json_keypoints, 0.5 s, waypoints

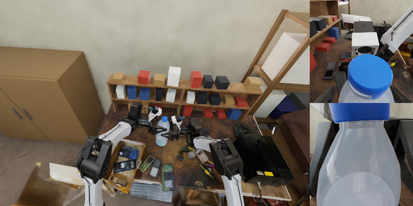R 420 31 168, -16 99 5, 98 16 -8, 63. L 431 23 212, 8 -98 -21, -99 -10 7, 75. Camera -59 60 881, 70 3 -72, 7 -100 3
{"right": {"points": [438.8, -87.4, 162.7, 378.9, 24.1, 171.7, 460.5, 37.7, 164.9]}, "left": {"points": [421.2, 140.2, 236.8, 383.4, 18.6, 215.4, 478.3, 27.8, 209.1]}}

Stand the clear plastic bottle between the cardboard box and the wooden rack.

{"right": {"points": [439.2, -88.1, 158.2, 399.7, 27.0, 166.0, 442.0, 33.7, 161.9]}, "left": {"points": [419.4, 135.5, 230.8, 388.7, 15.3, 207.6, 466.3, 22.2, 201.1]}}
